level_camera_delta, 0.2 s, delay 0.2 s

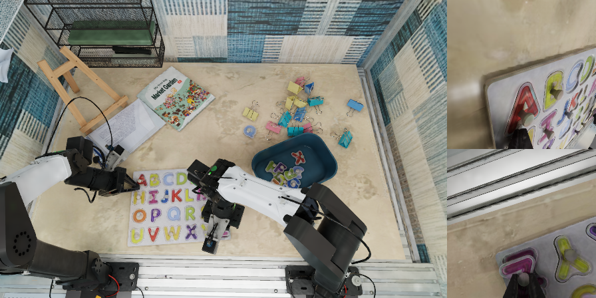R -12 759 82, -5 91 -41, -95 8 31, 8. L -281 773 207, 64 77 2, 77 -64 5, 0. Camera 791, -1 92 40, 100 1 0

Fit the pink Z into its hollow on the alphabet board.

R501507500499501500493 L494513494496501506500
